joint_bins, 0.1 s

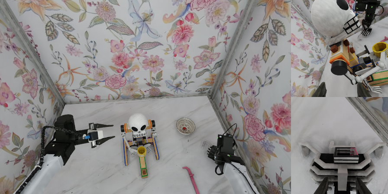R joints -17 66 33 -24 11 17, 258 -416 70, 45 -34 -82, -60 -80 0, 39. L joints -6 75 55 -6 67 60, 307 114 282, 25 -95 -17, -81 -10 -58, 46. Camera -60 -28 866, 70 -3 -72, -6 -100 -2

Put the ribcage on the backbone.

128 127 127 129 128 128 0 128 128 128 128 128 128 128
